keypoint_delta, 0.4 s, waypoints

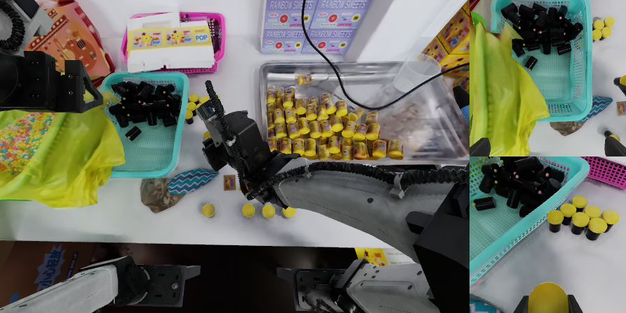R -68 452 278, -54 52 66, 77 1 63, 31. L -273 250 230, 1 88 47, 100 0 -2, 94. Camera 554, -1 90 44, 100 2 0

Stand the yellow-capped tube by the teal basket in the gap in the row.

R483480377582500564592499519 L500500500500499500500499500
